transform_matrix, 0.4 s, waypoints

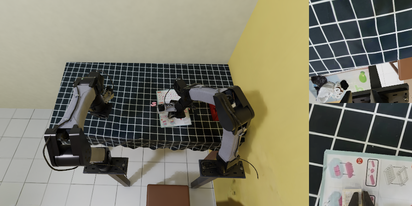R 267 -35 20, -13 44 -89, 97 23 -2, 7. L 201 293 137, -1 0 -100, -25 -97 0, 25. Camera -174 30 879, 52 2 -85, 3 -100 -1
right matrix: -0.194 0.973 -0.126 0.267 0.866 0.230 0.445 -0.035 0.462 -0.023 -0.887 0.020; gripper: 0.007
left matrix: 0.967 -0.254 -0.009 0.201 -0.254 -0.967 0.003 0.293 -0.010 -0.001 -1.000 0.137; gripper: 0.025

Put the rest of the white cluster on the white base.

right matrix: -0.207 0.973 -0.106 0.269 0.844 0.232 0.483 -0.029 0.495 0.010 -0.869 0.057; gripper: 0.008
left matrix: 0.967 -0.254 -0.009 0.201 -0.254 -0.967 0.002 0.293 -0.009 0.000 -1.000 0.137; gripper: 0.026
